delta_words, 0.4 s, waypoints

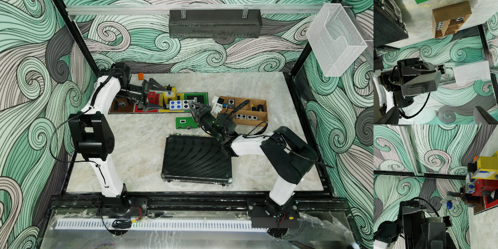R 7 678 508, -65 -6 75, 0 100 8, 14. L -112 652 523, 92 40 2, 10 -27 96, 75. Camera 888, -1 85 52, 100 2 0

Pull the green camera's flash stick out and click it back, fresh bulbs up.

R right 10 up 18 away 2 tipaway 3 cw 4 tipleft 4 close 14 L right 19 up 16 near 8 tipnear 7 ccw 2 tipright 4 open 1
